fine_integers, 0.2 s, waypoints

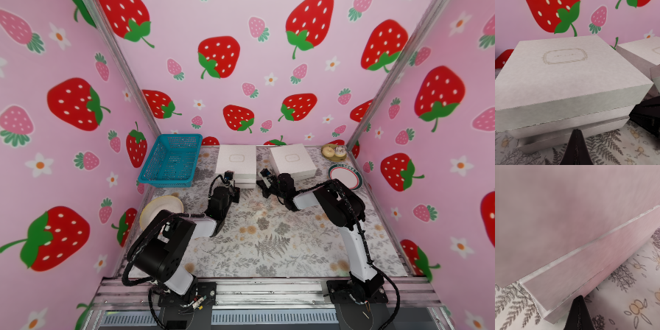R 468 31 23, 59 73 -33, 78 -63 1, 0. L 406 151 115, 93 -24 -28, -25 -97 0, 0. Camera -51 89 798, 64 -1 -77, -1 -100 0
46768,3125,2290,-20081,-9674,-14254,0,40609,15122,11505,23856,-3041,17861,0

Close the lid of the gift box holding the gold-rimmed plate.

47303,4724,2567,-20047,-9572,-14199,19,40233,15306,11414,23965,-2943,17791,0
